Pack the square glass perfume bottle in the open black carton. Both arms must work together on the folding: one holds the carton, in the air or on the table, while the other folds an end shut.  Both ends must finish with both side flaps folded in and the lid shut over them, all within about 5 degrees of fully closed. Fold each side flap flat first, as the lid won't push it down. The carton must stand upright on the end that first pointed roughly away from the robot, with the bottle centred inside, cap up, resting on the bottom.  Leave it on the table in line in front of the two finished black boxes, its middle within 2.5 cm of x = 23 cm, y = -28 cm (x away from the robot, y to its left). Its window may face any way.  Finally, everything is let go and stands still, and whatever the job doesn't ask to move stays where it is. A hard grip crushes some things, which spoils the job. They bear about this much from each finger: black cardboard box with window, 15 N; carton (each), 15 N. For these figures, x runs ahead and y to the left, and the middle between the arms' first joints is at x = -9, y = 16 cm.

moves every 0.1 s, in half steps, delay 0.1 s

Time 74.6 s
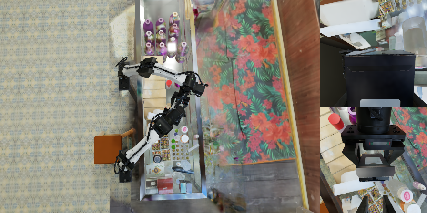C580 R523798295525588542590494458018 L526826302470565430592502462059

R504502515500494510500
R497502510500494513500
R496498511501492514500
R498496514502492516500
R494502509501494514500
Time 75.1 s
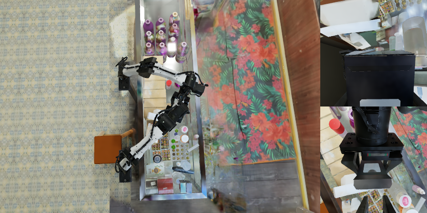C580 R525797299522588542591496459018 L526826302470565430592502462059

R488508501501494514500
R485510496500496513500
R489506498500496510500
R493504500502496509500
R494504502502496506500
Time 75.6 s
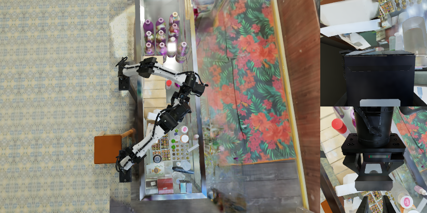C580 R525797299519589542592499460018 L526826302470565430592502462059

R494506502502498506500
R496506501
R496506501
R497506500
R499506498
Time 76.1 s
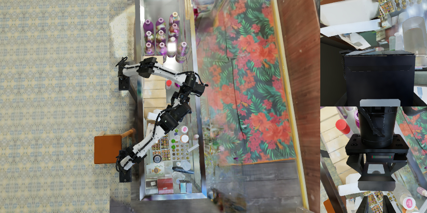C580 R525797300516589543592502462018 L526826302470565430592502462059

R500506497
R500506497
R500504500
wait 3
R501506502498500501500
R502512503
R505518504497500502500
R505516504
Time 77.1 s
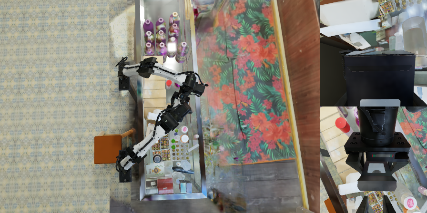C580 R524798299515589542592503462018 L526826302470565430592502462059

R506516505
R506516505497500502500
R506516505
R508510507
R506502505
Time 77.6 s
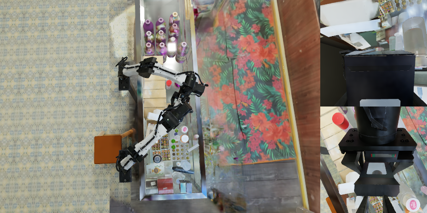C580 R525802300512591540592504461018 L526826302470565430592502462059

R505498504
R505498504
R505498504
R505498504
R505498504
R505496504
R505496504
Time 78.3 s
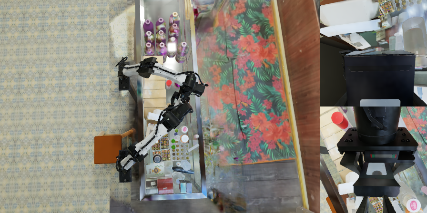C580 R525803300512591540592505461018 L526826302470565430592502462059

R502494503
R501492502
R501492502
R501492502
R501494502
R501496502
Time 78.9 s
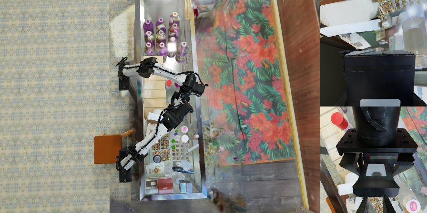C580 R525803300512591540592505461018 L526826302470565430592502462059

R501496502
R501482504506500495500
R500470507511500492500
R508464524522502483500
R513460540533504478500
R509462533530504480500
R511452539533502481500
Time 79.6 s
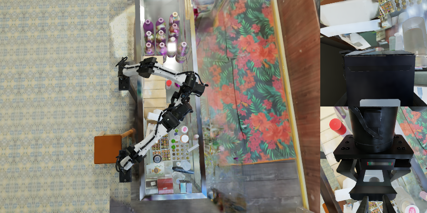C580 R527803302517588544592502461018 L526826302470565431592502462059

R511452544533502481500
R506470535524502489500
R500480527518500494500
R497486520513500498500
R494494515508500501500
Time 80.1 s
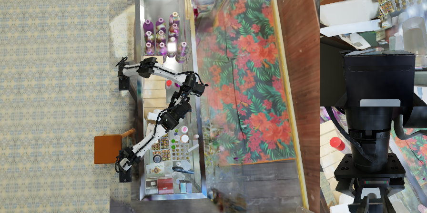C580 R530801307524581553591499459018 L526826302470565431592502462059

R493502510507500502500
R493506510505498504500
R494512512504498505500
R494514512502498506500
R494516512502498506500
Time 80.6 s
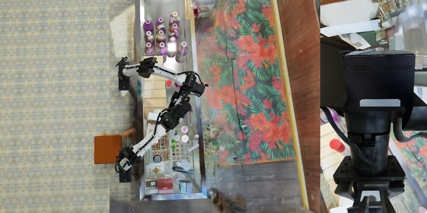C580 R531801308524581554591499459018 L526826302470565430592502462059

R494516512502498506500
R494514512
R494514512
R494514512
R496512511
R496510508
R498506504
R498504501
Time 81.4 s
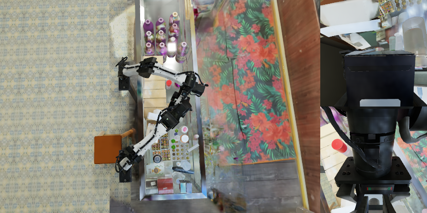C580 R530803309522581554592502460018 L526826302470565430592502462059

hold
hold
hold
hold
hold
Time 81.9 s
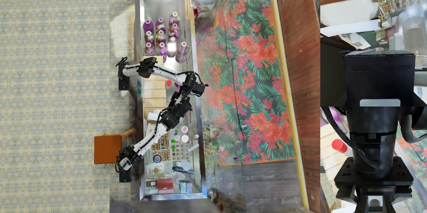C580 R530804309522581554592502460018 L526826302470565430592502462059

hold
R495500486496502501500
R489502476490504503500
R484508465484506505500
R478512454479508505500
R474518445474508509500
R468524437470508513500
R466528431466508515500
R464534425465510516500
R465532429466508515500
R476528443471508511500
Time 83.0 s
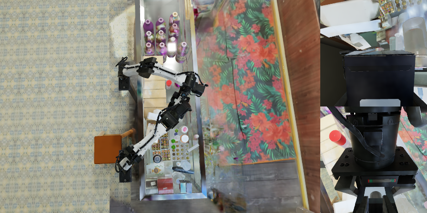C580 R528807305519586547591503458018 L525826302470565431592502462059

R485516459480506507500
R489516466482504506500
R492520469482504506500
R494524472482504506500
R495526474483504508500
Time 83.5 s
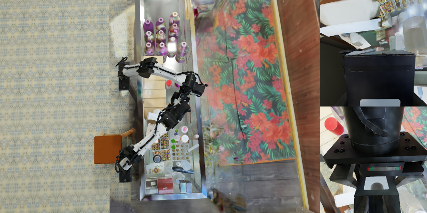C580 R526809303517589543590503457018 L525826302470565430592502462059

R495526474483504508500
R494524475485504506500
R495522474484504505500
R495522474484504505500
R495522474485504506500
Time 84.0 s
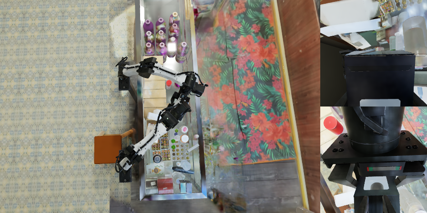C580 R526809303517589543590503457018 L525826302470565430592502462059

R494522475485504506500
R495522476485504506500
R496520478486504505500
R496520481486502505500
R495518484489502506500
R495516486491502504500
R494514489494500505500
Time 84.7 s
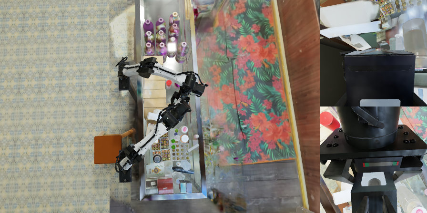C580 R526810301517590539590502456018 L526827302470566432592502461059

R494512492495500504500 L500496497
R495510494 L500496497
R495510496 L500496497
R495510496 L499496498
R495510496 L499496498
R496508498 L499496498
R498508497 L499496498
R496508498
R496508498
R496506498 L499496498
R497506500 L499496498
R497506500 L499496498
R497506500 L499496498
R497506500 L500496497
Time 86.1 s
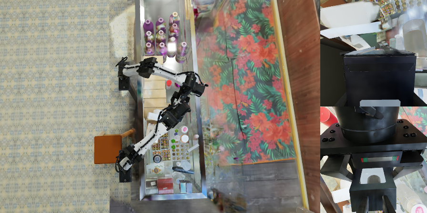C580 R526811300517591537590502456018 L526827302470566432592502462059

R497506500 L500496497
R497504500 L500496497
R497504500 L500496497
R496504501 L500496497
R496504501 L500496497
R497504500 L499496498
R497504500 L499496498
R497504500
R496504501
R497504502
R497504502
R498504501
R498504501
R498502504
R498502504
R498502504
R498502504
R499502506
R499502506
R500500507
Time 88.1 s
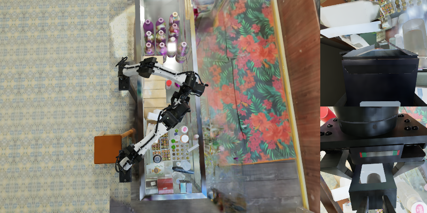C580 R526812300516592536589501455018 L526827302470566431592502462059

R500500507
R502500509
R502498509
R503498510
R501498512
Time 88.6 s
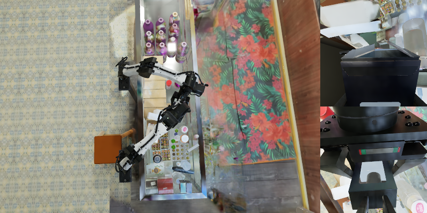C580 R525812299516592535589501455018 L526827302470566431592502462059

R502498513506498501500
R502498513507498500500
R504496515507498500500
R504496515507498500500
R504496515507498500500
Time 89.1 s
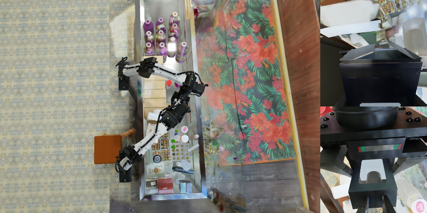C580 R525812298515593534589502455018 L526826302470565431592502462059

R505494516509498498500
R506494515508498497500
R506494515508498497500
R506494515508498497500
R506494515508498497500
R505494514506498498500
R505494514506498498500
R505494514506498498500
R504494512506498498500
R503492510
R503492510
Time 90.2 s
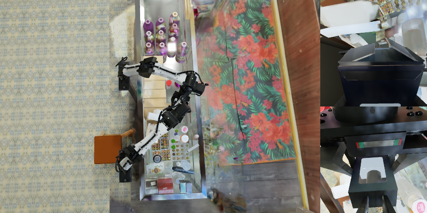C580 R525813298515593534589502455018 L526826303470565430593502462059

R503492510
R500480500504500495511
R494470489501502494511
R490462483507500490523
R482454479511496484518
R477456482510496487510 L505502496
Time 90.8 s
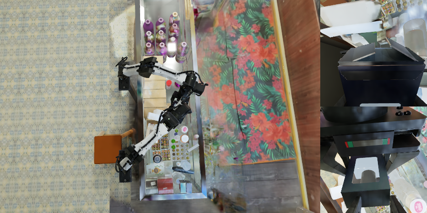C580 R526813297516593534588502453040 L525826303469565431592503462059

R477448489520490483518 L504500495494500499500
R485440496529488476517 L504500495488500501500
R486442498532486476521 L502498493484500505500
R494442505532486476514 L501498492480500507500
R508440511528490477511 L502508499486500505500
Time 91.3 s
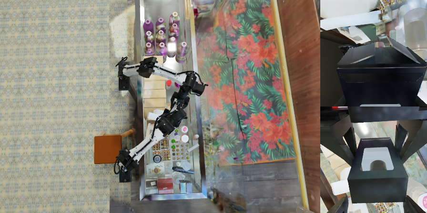C580 R521816293515591539590504457070 L525823300468558425593502462059

R514430512525494477505 L501522504494502505500
R514420512522496476500 L500530510498502504500
R516422508521498477500 L501538514
R514424505519498479500 L501544514502502506500
R511424504517498480500 L499546516502502509500
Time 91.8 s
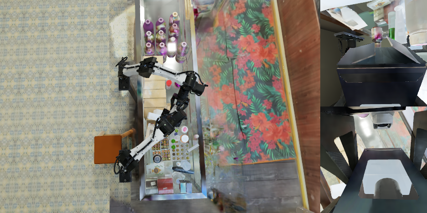C580 R521819294514589542591505460078 L524818297467547418593498462059

R510424503517498480500 L500550517504502509500
R510426503516498481500 L500554520509502508500
R508426504516498481500 L501560522512502509500
R510426503516500481500 L501562522514502509500
R507426502516500481500 L502564523516502508500
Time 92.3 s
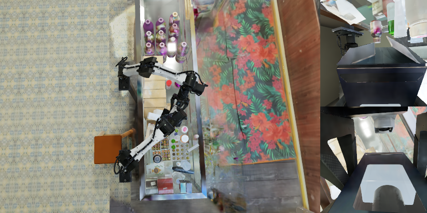C580 R521818295514589543592505460078 L524816297467542416592496462059

R507430502514500482500 L502566523517500510500
R507444502511500484500 L501566522517500510500
R507470502506500491500 L499560518517502510500
R507494502 L500542513515502504500
R503506500 L498522507510502500500
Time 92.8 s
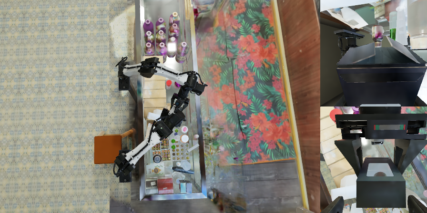C580 R522809295521584550592499461078 L525823299465544417593501462059

R503508500 L496504505506502498500
R503508500 L497498502
R503508500 L498494501
R503506500 L497492500
R503506500 L499492498
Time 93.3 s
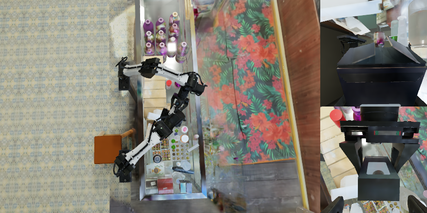C580 R522808295522584550592499461078 L525825300465547419592502461059

R502508499 L499492498
R502512499 L499492498
R502512499 L499492498
R500512497 L500492500
R500510497 L502492499
R500508497 L502492499
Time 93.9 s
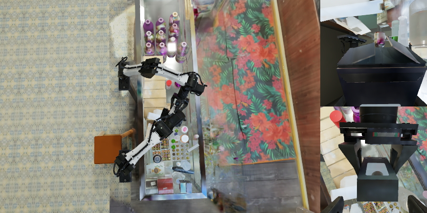C580 R522808295522584550592499461078 L524825300464547419592503461059

R500508497 L502492499
R500506497 L502494499
R500504497 L502494499
R499504498 L502494499
R499504498 L502494499
R500510497497500502496 L502494499
R500516497495502504500 L502494499
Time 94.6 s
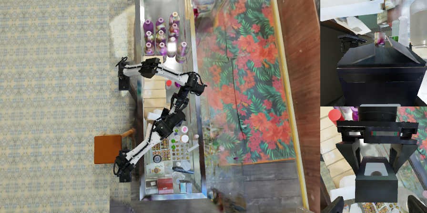C580 R522809295522584549592499461078 L524825300464547419592503461059

R500518497495502504500 L502494499
R499518496495502504500 L502494499
R498518494495500506500 L502494499
R496518495495500506500 L502494499
R496516495496500505500 L502496499
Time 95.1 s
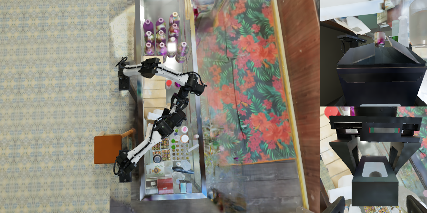C580 R523811295521585547592499460075 L524825300464547419592503461059

R495510494 L502496499
R495504494
R495504494
R494504495
R494504495
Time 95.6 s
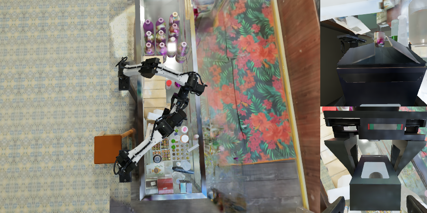C580 R523813295520586547592500460075 L524825300465547419592503461059

R494504495
R494504495
R494504495
R495502496
R495500496
R496498498
R496498498
R496498498
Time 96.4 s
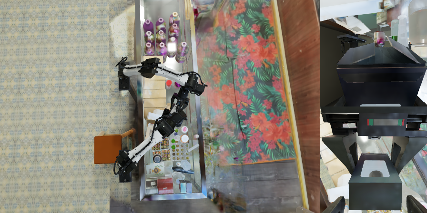C580 R523813295520587546592500460075 L524825300465547419592503461059

hold
R497496500
R498494501
R498494501
R500492500502500499487
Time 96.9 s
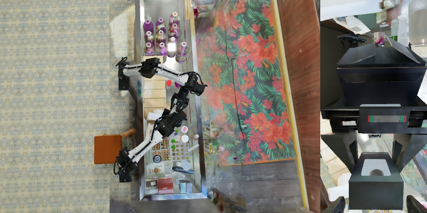C580 R522814294519587546592501460075 L524825300465547419592503461059

R500490500502500499487
R498490501502500499494
R500490500
R501490502
R501490502
R501488502
R501490502
R501490502
R501490502
R501490502
R501490502
R501490502
R501492502
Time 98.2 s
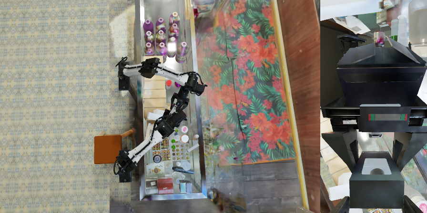C580 R522814294519587545592501460063 L524825300465547419592503461059

R502494503
R501496502
hold
hold
hold
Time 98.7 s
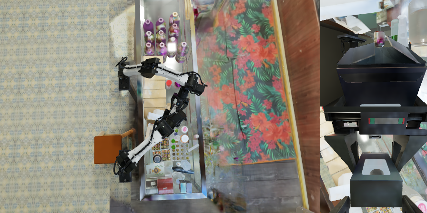C580 R522813294520587546592500460063 L524825300465547419592502461059

R501500502500500500495
R501500502500500500495
hold
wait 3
R500502500500500500495
R498502501500500500495
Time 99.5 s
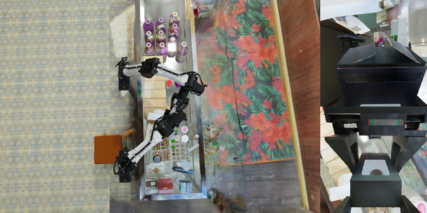C580 R523812294520586546592500460058 L524824300465547419592502461059

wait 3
R500496500
R499490498502500496500
R500484500504500495500
R500478503505500494500
R502474503507500492500
R504470505508500491500 L500504500
R504472505508500491500 L501506502
